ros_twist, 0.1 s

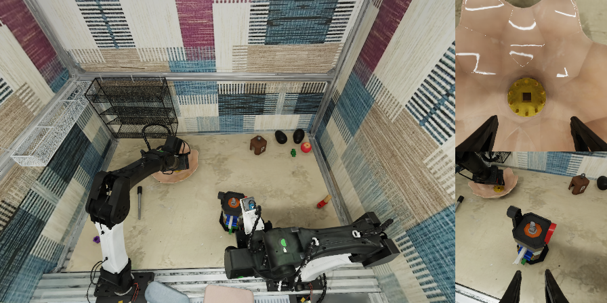R 121 -125 259, 79 22 -57, 26 -97 -2, 25. L 481 165 71, 52 3 -85, 10 -99 3, 76. Camera -132 -73 893, 64 -1 -77, -3 -100 -1

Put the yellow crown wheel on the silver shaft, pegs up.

right_twist: {linear: {x: 0.000, y: 0.000, z: 0.000}, angular: {x: 0.00, y: 0.00, z: 0.00}}
right_gripper: {position: 0.026}
left_twist: {linear: {x: -0.001, y: 0.001, z: -0.005}, angular: {x: 0.02, y: -0.03, z: 0.03}}
left_gripper: {position: 0.076}
